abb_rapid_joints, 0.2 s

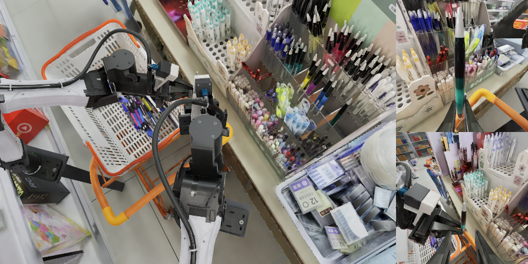R joints 7 34 43 -29 -15 4, 248 -233 293, 87 38 -31, 35 -93 -14, 29. L joints -52 114 76 23 28 6, 291 -193 208, 17 -96 -22, -99 -17 1, 10. Camera 1 -371 900, 25 18 -95, 26 -96 -11
T_ROB_R: MoveAbsJ [6.8,34.2,43.5,-28.6,-15.2,3.6], vmax, fine, tool0;
T_ROB_R: g_MoveTo 29.1;
T_ROB_L: MoveAbsJ [-52.3,113.8,76.3,22.8,27.6,6.0], vmax, fine, tool0;
T_ROB_L: g_MoveTo 9.9;

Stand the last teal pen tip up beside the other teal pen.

T_ROB_R: MoveAbsJ [9.0,37.9,42.2,-23.1,-13.1,4.3], vmax, fine, tool0;
T_ROB_R: g_MoveTo 30.1;
T_ROB_L: MoveAbsJ [-52.3,113.8,76.3,22.9,27.6,6.0], vmax, fine, tool0;
T_ROB_L: g_MoveTo 2.9;
